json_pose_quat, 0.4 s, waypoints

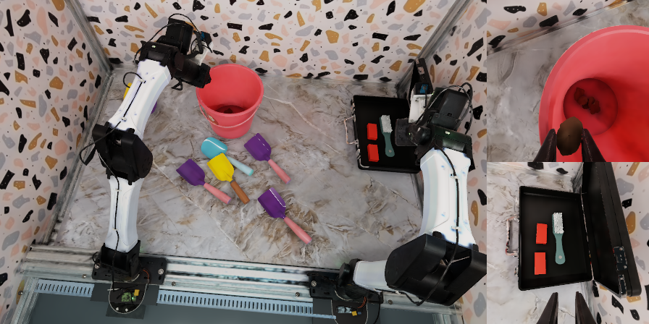R 382 -437 246, 62 -29 -72, -10 -95 30, 15. L 551 149 201, 50 -32 -81, -42 -90 10, 19. Camera -90 -10 891, 46 2 -89, 8 -100 2
{"right": {"position": [0.382, -0.437, 0.246], "rotation": [0.160, 0.928, 0.004, 0.336], "gripper": 0.015}, "left": {"position": [0.551, 0.149, 0.201], "rotation": [0.112, 0.932, -0.189, 0.289], "gripper": 0.019}}

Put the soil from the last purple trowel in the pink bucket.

{"right": {"position": [0.409, -0.531, 0.270], "rotation": [0.137, 0.913, -0.064, 0.379], "gripper": 0.000}, "left": {"position": [0.537, 0.068, 0.171], "rotation": [0.102, 0.931, -0.181, 0.301], "gripper": 0.015}}
